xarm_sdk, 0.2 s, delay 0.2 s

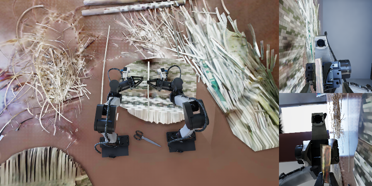R 364 -27 149, 28 96 -4, -7 -2 -100, 10. L 384 19 160, 29 -96 -1, 1 -1 100, 42. Camera 105 56 1088, 20 -2 -98, -7 -100 1
right.set_servo_cartesian([364.0, -27.1, 148.7, -92.2, 3.7, -16.5])
right.set_gripper_position(89)
left.set_servo_cartesian([384.3, 19.5, 159.5, 90.5, 0.5, 17.1])
left.set_gripper_position(386)

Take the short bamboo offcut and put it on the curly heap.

right.set_servo_cartesian([361.8, -26.8, 149.8, -90.8, 1.6, -17.0])
right.set_gripper_position(0)
left.set_servo_cartesian([383.6, 19.6, 158.4, 90.5, 0.6, 17.1])
left.set_gripper_position(391)
